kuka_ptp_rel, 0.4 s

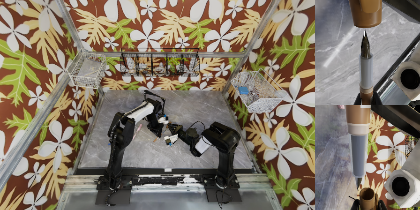R joints 38 113 25 82 -6 -91, 328 -26 99, 72 68 -13, 9 9 99, 16. L joints -32 121 97 -81 31 15, 254 49 100, -44 -32 -84, -56 -64 53, 10. Camera -119 67 884, 63 -1 -78, -1 -100 0

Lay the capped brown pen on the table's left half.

R: PTP_REL {A1 0.22, A2 -0.16, A3 0.03, A4 -0.27, A5 0.14, A6 0.06}
R: GRIP(0.0)
L: GRIP(0.0)
